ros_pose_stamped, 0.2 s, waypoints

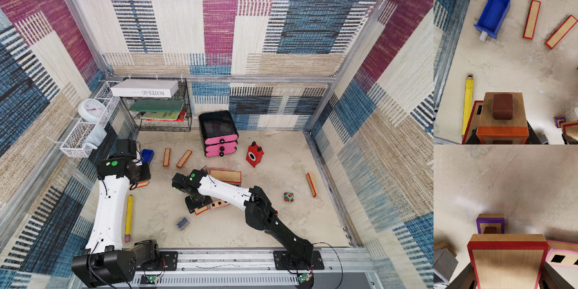R 209 117 51, -3 -3 -100, 45 -89 1, 63. L 275 350 232, 41 11 -91, 27 -96 1, 31. Camera -105 47 911, 63 -1 -78, -1 -100 1
right_pose: {position: {x: 0.2093, y: 0.1168, z: 0.0509}, orientation: {x: 0.973, y: 0.232, z: -0.020, w: 0.010}}
right_gripper: {position: 0.0628}
left_pose: {position: {x: 0.2750, y: 0.3504, z: 0.2324}, orientation: {x: -0.967, y: -0.135, z: -0.214, w: 0.026}}
left_gripper: {position: 0.0313}

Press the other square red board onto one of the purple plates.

right_pose: {position: {x: 0.2101, y: 0.1209, z: 0.0563}, orientation: {x: 0.974, y: 0.228, z: -0.008, w: 0.002}}
right_gripper: {position: 0.0219}
left_gripper: {position: 0.0000}
